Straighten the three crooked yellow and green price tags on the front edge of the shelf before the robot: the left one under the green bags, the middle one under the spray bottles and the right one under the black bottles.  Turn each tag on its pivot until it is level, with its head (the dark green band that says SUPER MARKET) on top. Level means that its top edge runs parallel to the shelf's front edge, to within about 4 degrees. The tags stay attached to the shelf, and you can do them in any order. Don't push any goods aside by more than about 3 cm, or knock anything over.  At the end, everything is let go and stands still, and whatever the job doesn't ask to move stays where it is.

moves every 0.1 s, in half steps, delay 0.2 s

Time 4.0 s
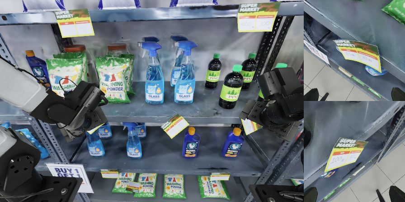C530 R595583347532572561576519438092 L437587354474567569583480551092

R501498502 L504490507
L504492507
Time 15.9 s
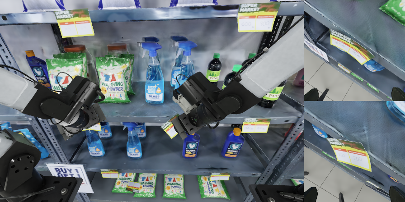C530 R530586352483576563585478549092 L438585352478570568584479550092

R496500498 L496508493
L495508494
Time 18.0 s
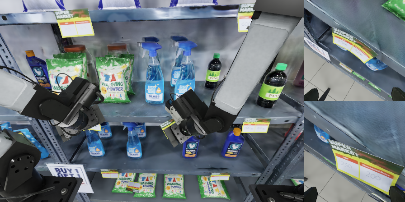C530 R524600357478572566583478551092 L437586351478571567585480549092

R508536506
R507528505
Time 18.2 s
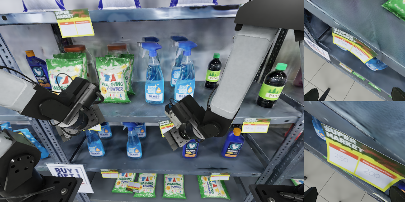C530 R524605357478572566583478552092 L437586351478571567585480549092

R505526503
R505524503
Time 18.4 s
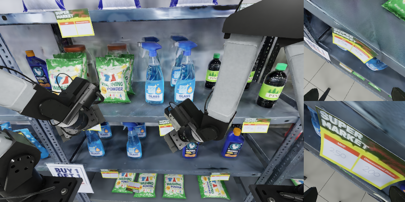C530 R523608358479572566583478552092 L437586351478571567585480549092

R507522502
R507518502
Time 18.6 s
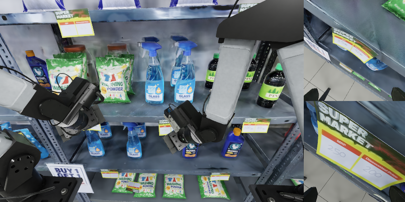C530 R523609358479572566583478552092 L437586351478571567585480549092

R507516502
R507518499
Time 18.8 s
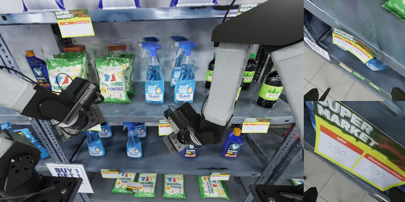C530 R523611358479573565583478552092 L437586351478571567585480549092

R506512501
R506506501
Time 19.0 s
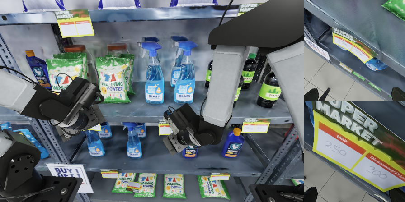C530 R523612358479573565583478552092 L437586351478571567585480549092

R506500501
R506500501
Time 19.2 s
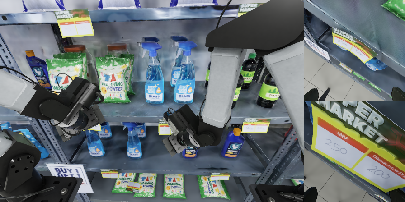C530 R523613358479573565583478552092 L437586351478571567585480549092

R506500501
R506500501
R506500501
R506500501
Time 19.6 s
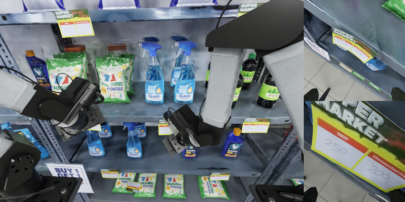C530 R523613358479573565583478551092 L437586351478571567585480549092

R506500501
R506502501
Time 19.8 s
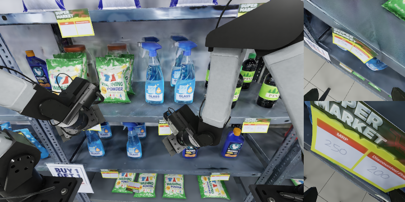C530 R523613358479573566583478551092 L437586351478571567585480549092

R506500501
R504500499
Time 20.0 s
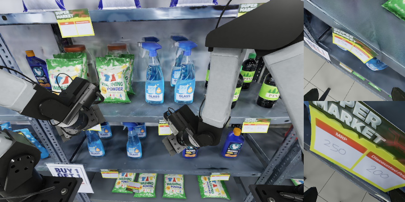C530 R523613358480573566583478550092 L437586351478571567585480549092

hold
hold
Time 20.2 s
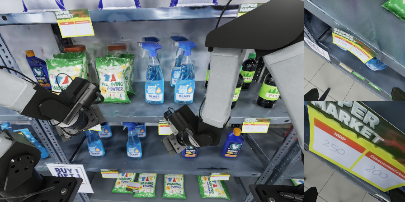C530 R523613358480572566584477550092 L437586351478571567585480549092

R507506496497500497500
R509510492496500495500
R511508486492500494500
R515506480488500492500
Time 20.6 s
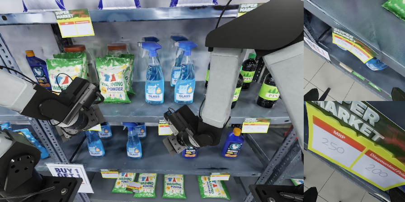C530 R523613358481573566584477550092 L437586351478571567585480549092

R512476464481500492500
R505440452476500499500
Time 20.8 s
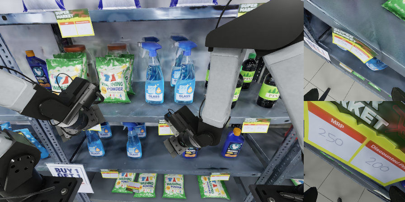C530 R526615356484576563583476551092 L437586351478571567585480549092

R488392460486500509500
R482374466497500515500
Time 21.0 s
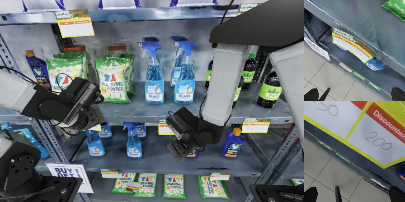C530 R529615352491582556581473552092 L437586351478571567585480549092

R479366478511498517500
R481366487520498518500
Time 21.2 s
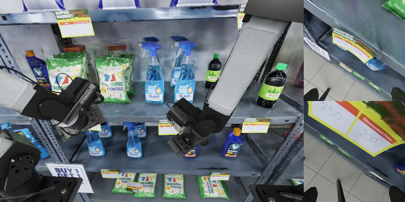C530 R529606349491584553581475553092 L437586351478571567585480549092

R492412496517500512500
R497456503511502507500
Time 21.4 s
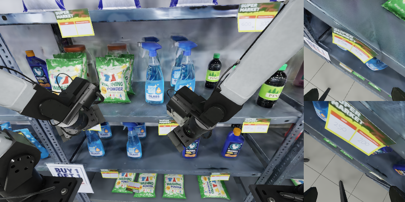C530 R528595346487583555581477553092 L437586351478571567585480549092

R503492500
hold
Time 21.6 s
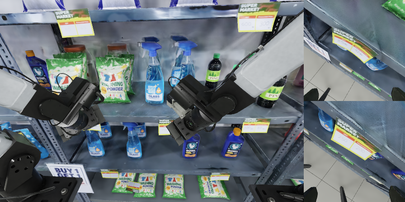C530 R526587346484579559582478552092 L437586351478571567585480549092

hold
hold
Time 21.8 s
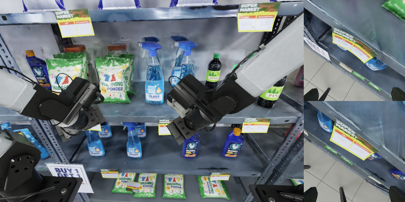C530 R527587347484579559583477552092 L437586351478571567585480549092

hold
hold
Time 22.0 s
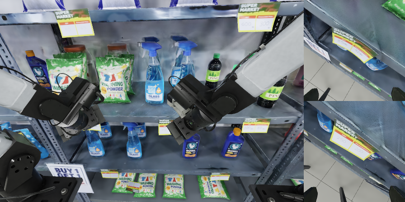C530 R527587347484579560583477552092 L437586351478571567585480549092

hold
hold
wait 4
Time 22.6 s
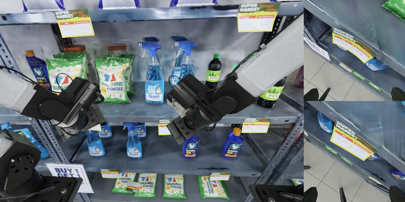C530 R526586347484579560583477552092 L437586351478571567585480549092

hold
hold
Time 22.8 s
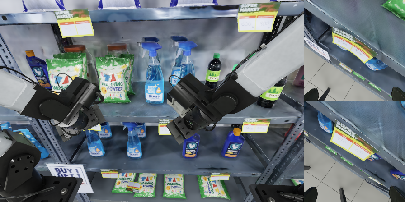C530 R526586347484578560583477552092 L437586351478571567585480549092

done
